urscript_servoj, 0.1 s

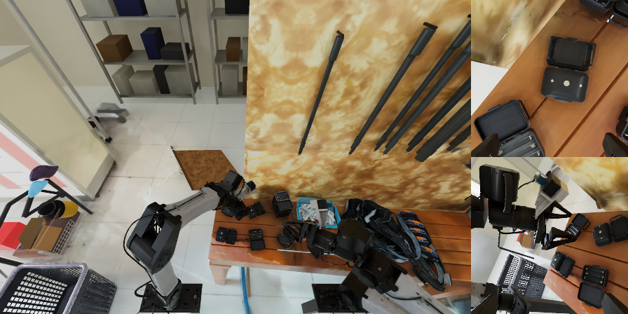R joints 39 29 24 -13 -14 47, 183 -112 221, 56 76 -31, 35 -56 -75, 87. L joints -34 100 67 -32 10 19, 321 57 86, 25 -38 -89, -83 -56 1, 87. Camera -79 67 854, 67 1 -74, 0 -100 -2
servoj([0.6751, 0.5136, 0.4219, -0.2343, -0.2432, 0.8185]) # right
rq_move(21) # right
servoj([-0.5950, 1.7532, 1.1694, -0.5506, 0.1787, 0.3300]) # left
rq_move(20) # left

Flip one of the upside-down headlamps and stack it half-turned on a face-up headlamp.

servoj([0.7715, 0.5109, 0.3519, -0.0216, -0.1432, 0.8831]) # right
servoj([-0.6248, 1.8263, 1.2267, -0.5052, 0.2118, 0.3764]) # left
rq_move(21) # left
